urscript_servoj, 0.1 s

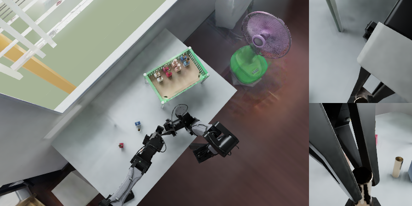R joints 17 95 21 37 -67 -32, 219 -75 70, 3 97 -23, 100 -4 -7, 19. L joints -62 92 59 -13 -4 -8, 219 -67 116, 39 -57 -72, -80 -59 4, 14. Camera 194 -35 1322, 15 -8 -99, -46 -89 0
servoj([0.2967, 1.6615, 0.3673, 0.6371, -1.1739, -0.5598]) # right
rq_move(201) # right
servoj([-1.0857, 1.6069, 1.0337, -0.2308, -0.0699, -0.1398]) # left
rq_move(217) # left

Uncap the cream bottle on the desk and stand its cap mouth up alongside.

servoj([0.3058, 1.6440, 0.3363, 0.7744, -1.1233, -0.5049]) # right
rq_move(255) # right
servoj([-1.1874, 1.6172, 1.0718, -0.3497, -0.4099, -0.4745]) # left
rq_move(255) # left
